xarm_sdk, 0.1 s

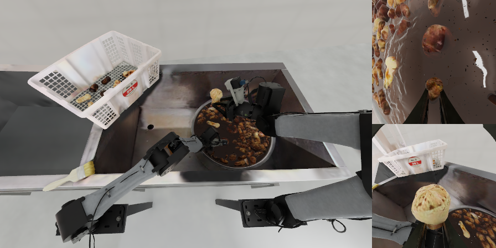R 388 -143 114, 54 76 -36, 75 -63 -20, 28. L 366 -186 -271, 34 -46 -82, -92 3 -40, 19. Camera 59 -2 564, 47 -3 -88, -3 -100 1
right.set_servo_cartesian([387.9, -142.9, 113.7, -150.8, -65.7, 23.3])
right.set_gripper_position(259)
left.set_servo_cartesian([366.4, -185.6, -271.4, -154.0, -24.0, -103.2])
left.set_gripper_position(178)

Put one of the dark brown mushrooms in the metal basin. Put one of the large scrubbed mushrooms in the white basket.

right.set_servo_cartesian([387.9, -142.9, 113.7, -150.8, -65.6, 23.3])
right.set_gripper_position(241)
left.set_servo_cartesian([375.8, -191.3, -264.9, -152.2, -24.7, -103.4])
left.set_gripper_position(183)
